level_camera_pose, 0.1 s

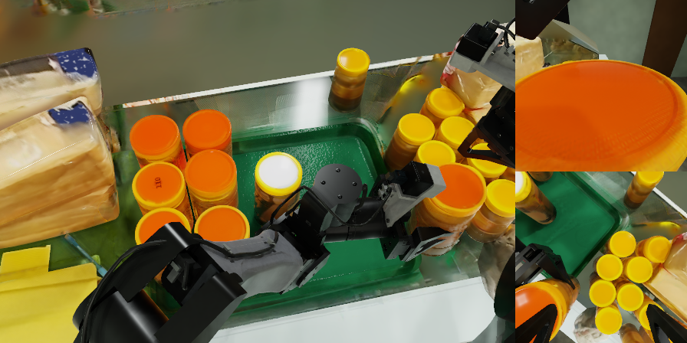R 293 489 378, -31 90 31, 63 -5 77, 92. L 258 592 303, 99 6 11, 11 -3 -99, 61. Camera 728, 0 85 53, 100 0 0
R573622345469590531563495577092 L564648326599506511511497401061

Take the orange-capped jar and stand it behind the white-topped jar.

R572622332465590525558500581092 L563650323600508498498497400044
